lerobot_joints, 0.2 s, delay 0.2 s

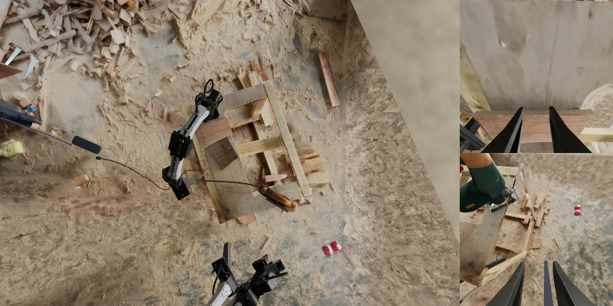R joints 5 56 56 -53 -4 5, 262 -277 903, 59 11 -80, 5 -99 -10, 40. L joints 32 127 110 -75 0 -49, 359 537 775, -2 -2 -100, 99 -16 -2, 36. Camera 280 156 2164, 6 10 -99, 88 -48 0
{"right_j1.pos": 4.7, "right_j2.pos": 56.2, "right_j3.pos": 55.8, "right_j4.pos": -52.8, "right_j5.pos": -3.9, "right_j6.pos": 5.0, "right_grip.pos": 43, "left_j1.pos": 32.5, "left_j2.pos": 126.9, "left_j3.pos": 110.4, "left_j4.pos": -74.8, "left_j5.pos": 0.1, "left_j6.pos": -48.7, "left_grip.pos": 39}

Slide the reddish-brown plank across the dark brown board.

{"right_j1.pos": 4.7, "right_j2.pos": 56.2, "right_j3.pos": 55.8, "right_j4.pos": -52.8, "right_j5.pos": -3.9, "right_j6.pos": 5.0, "right_grip.pos": 43, "left_j1.pos": 32.9, "left_j2.pos": 128.8, "left_j3.pos": 110.6, "left_j4.pos": -74.8, "left_j5.pos": 0.6, "left_j6.pos": -47.8, "left_grip.pos": 39}
